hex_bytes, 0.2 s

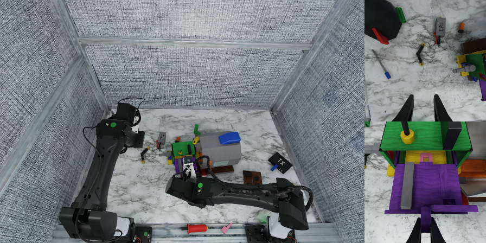R 43 768 307, -8 71 69, 99 -1 13, 12. L -180 645 406, 4 91 40, 100 0 -9, 27. Camera 900, 2 78 63, 100 -3 0

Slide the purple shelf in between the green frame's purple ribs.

8307FF826800800800FFF800800800800800800B3A
